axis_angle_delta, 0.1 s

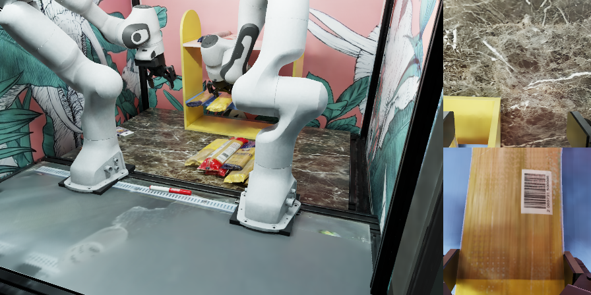R 510 16 174, 58 -1 -81, -2 -100 0, 75. L 353 251 241, 26 -1 -96, 0 100 -1, 85. Camera -897 -459 598, 86 30 -41, 33 -94 0

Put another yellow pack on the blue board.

right position: 2.0 0.2 -0.5; rotation: 0.00 -1.00 0.04 0.9; gripper: 3.5
left position: 0.0 0.0 0.0; rotation: -0.31 -0.84 -0.45 0.1; gripper: 8.5
